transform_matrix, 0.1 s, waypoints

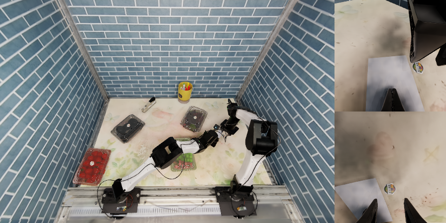R 363 -352 39, 0 -1 -100, -76 -64 0, 36. L 360 -280 14, 61 -64 -47, -69 -72 7, 0. Camera -123 68 874, 63 -2 -77, -1 -100 1
right matrix: 0.644 -0.765 0.000 0.363 -0.765 -0.644 -0.005 -0.352 0.004 0.003 -1.000 0.039; gripper: 0.036
left matrix: 0.386 -0.693 0.609 0.360 -0.285 -0.718 -0.635 -0.280 0.877 0.072 -0.474 0.014; gripper: 0.000

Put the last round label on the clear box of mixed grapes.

right matrix: 0.651 -0.759 0.003 0.363 -0.759 -0.651 -0.004 -0.352 0.005 0.000 -1.000 0.035; gripper: 0.037
